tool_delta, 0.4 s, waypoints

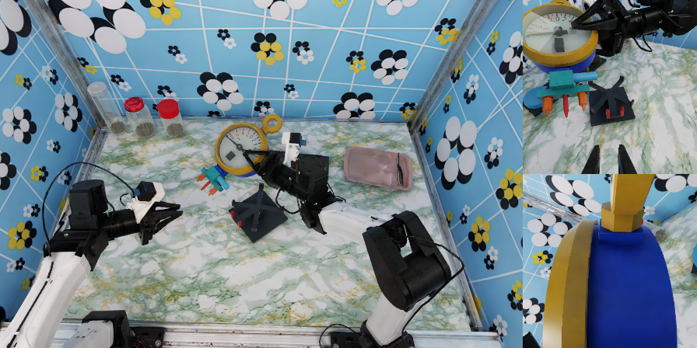R -20 668 502, -80 6 60, 28 92 27, 58. L -195 670 350, 85 33 42, 44 0 -90, 15. Camera 884, 1 83 56, 100 -1 0

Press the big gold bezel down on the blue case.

R539504563494480444459 L500500500500500500501
